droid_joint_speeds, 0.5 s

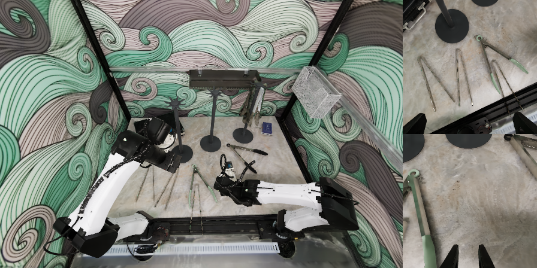R joints 68 80 42 -26 35 51, 203 -63 95, 68 12 -72, 16 -99 -2, 22. L joints -29 69 91 -89 -2 -4, 199 199 298, 36 -16 -92, -41 -91 0, 94. Camera -147 74 865, 65 -2 -76, -2 -100 1

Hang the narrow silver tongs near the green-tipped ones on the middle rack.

[0.10, 0.95, 1.29, -0.98, -0.72, 0.34, 0.75, 0.00, 0.00, 0.00, 0.00, 0.00, 0.00, 0.00]
